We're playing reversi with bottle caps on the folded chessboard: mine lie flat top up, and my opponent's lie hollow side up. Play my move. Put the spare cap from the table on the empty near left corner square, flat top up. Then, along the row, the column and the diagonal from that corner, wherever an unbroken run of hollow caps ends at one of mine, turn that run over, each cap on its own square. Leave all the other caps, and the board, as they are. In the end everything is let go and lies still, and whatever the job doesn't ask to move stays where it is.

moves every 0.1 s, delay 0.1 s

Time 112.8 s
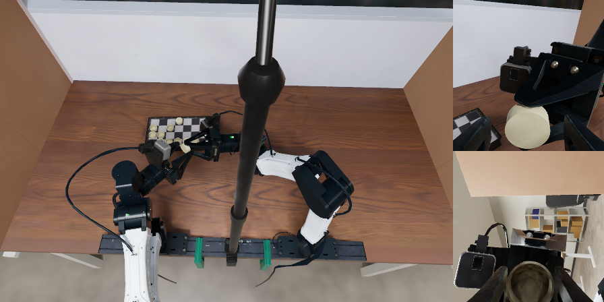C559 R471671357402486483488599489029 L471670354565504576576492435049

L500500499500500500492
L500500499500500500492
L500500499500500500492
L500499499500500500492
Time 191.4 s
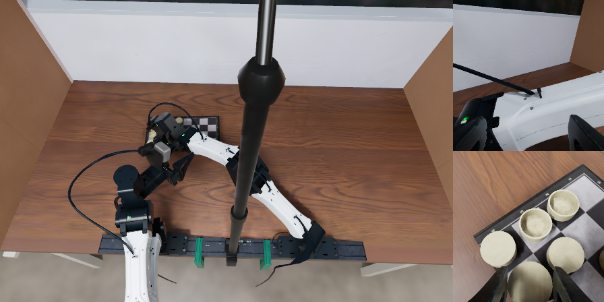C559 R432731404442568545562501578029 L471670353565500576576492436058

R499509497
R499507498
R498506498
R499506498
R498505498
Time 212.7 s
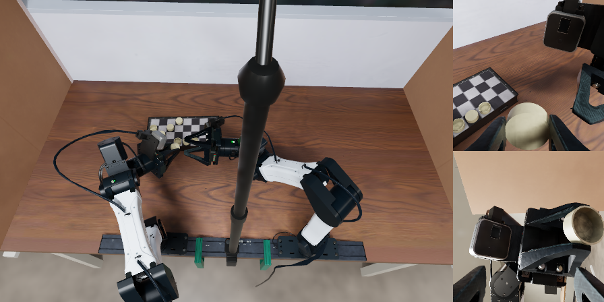C559 R471671358401487497488599489058 L461681361564535568574494433030

L486529527494504518500
L486530527493504518500
L486530527493504518500
L486528527493504517500
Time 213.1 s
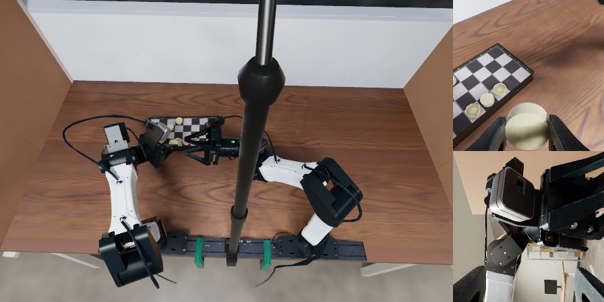C559 R471671358401487497488599489058 L457692371560552561572499430030

L486528527493503517500
L485529527492503517500
L485529527492503517500
L484529528492503517500
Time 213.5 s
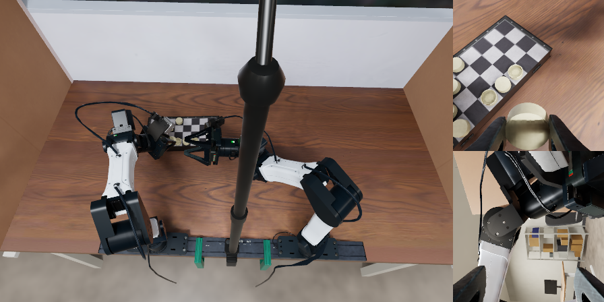C559 R471671358401487497488599489058 L453701381552567553569504427030

L485530527492504516500
L485530526491504516500
L485530526491504516500
L485530526491503516500
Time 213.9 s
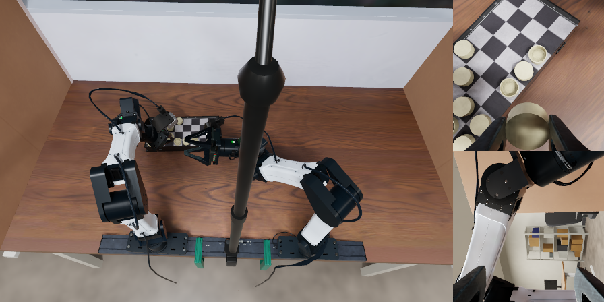C559 R471671358401487497488599489058 L449711391542579544565508424030

L485530525490503516500
L486530521490503515500
L490522514493502511500
L492520510492502511500
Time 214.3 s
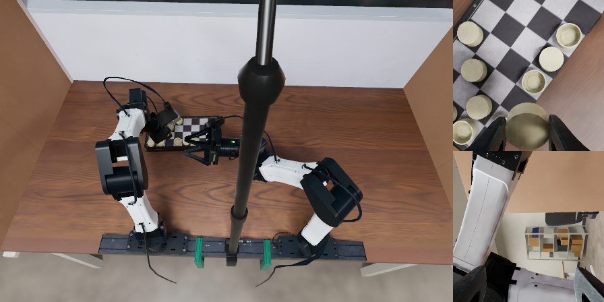C559 R471671358401487497488599489058 L445720399530589534561510421030

L494518508492502510500
L495518508492503510500
L495519503491502510500
L496516502491502510500
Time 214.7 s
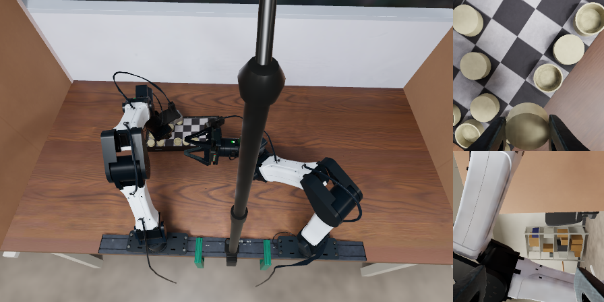C559 R471671358401487497488599489058 L443725402522594526558510419030

L497514501491502509500
L498510501494502507500
L498510500495502506500
L499511498494502506500
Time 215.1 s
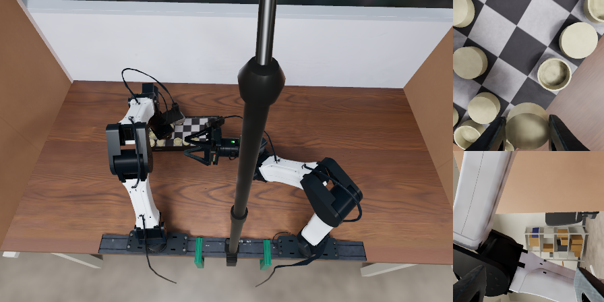C559 R471671358401487497488599489058 L443728403514597519555509417030

L500511498493501505500
L500511498495501504500
L500510498497500502500
L500507498
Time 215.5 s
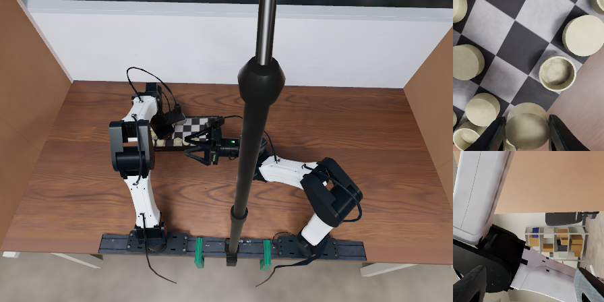C559 R471671358401487497488599489058 L442730404509598515554508416030

L501507497
L501507497
L501506497
L502506497
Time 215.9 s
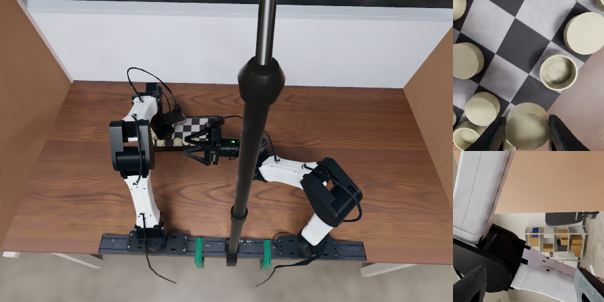C559 R471671358401487497488599489058 L442731403509599515554508416030

L502506497
L502505497
L501503498
L501502498
L500502498
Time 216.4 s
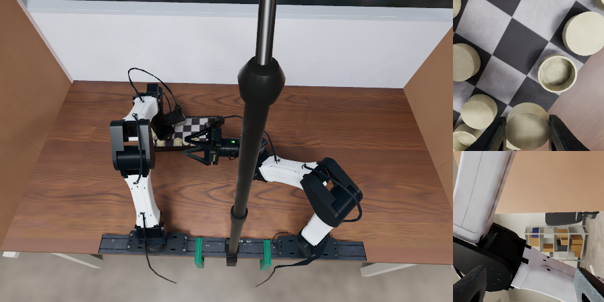C559 R471671358401487497488599489058 L442732403509599513553507416030

L500501499
L500501498
L500501498
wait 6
L501505499498500500500
L502508499498500499500
L502511500497500499500
L502511500
L502508501
L501507501499500499500
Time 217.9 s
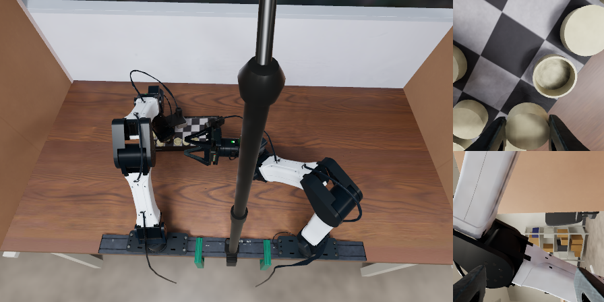C559 R471671358401487497488599489058 L442735402509599510553504415030

L501508501
L501508501
L501507502499500499500
L501505503
